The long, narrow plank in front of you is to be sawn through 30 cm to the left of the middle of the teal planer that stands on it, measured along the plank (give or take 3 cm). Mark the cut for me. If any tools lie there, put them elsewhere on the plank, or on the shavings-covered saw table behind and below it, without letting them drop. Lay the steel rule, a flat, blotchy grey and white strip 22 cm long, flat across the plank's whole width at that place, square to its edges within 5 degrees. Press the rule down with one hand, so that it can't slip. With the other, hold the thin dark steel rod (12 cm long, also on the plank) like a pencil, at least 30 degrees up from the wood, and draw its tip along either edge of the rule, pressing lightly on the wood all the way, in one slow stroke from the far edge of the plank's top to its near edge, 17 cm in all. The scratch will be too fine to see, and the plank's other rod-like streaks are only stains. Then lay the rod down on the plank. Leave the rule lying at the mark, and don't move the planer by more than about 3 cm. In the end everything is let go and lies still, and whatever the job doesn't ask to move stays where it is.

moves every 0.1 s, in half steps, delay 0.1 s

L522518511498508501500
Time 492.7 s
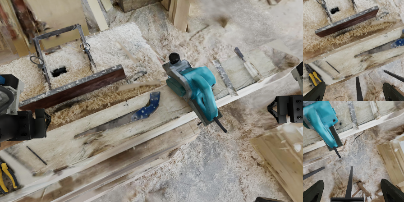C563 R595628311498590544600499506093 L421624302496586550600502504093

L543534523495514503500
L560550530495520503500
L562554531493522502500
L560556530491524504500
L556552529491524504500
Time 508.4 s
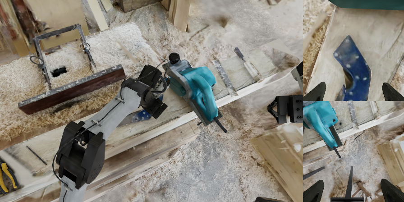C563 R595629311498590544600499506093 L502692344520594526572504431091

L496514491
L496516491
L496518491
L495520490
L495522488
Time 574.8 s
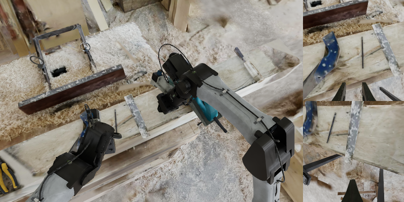C563 R508671328455589497576540552000 L457670307491577564599500514027

done
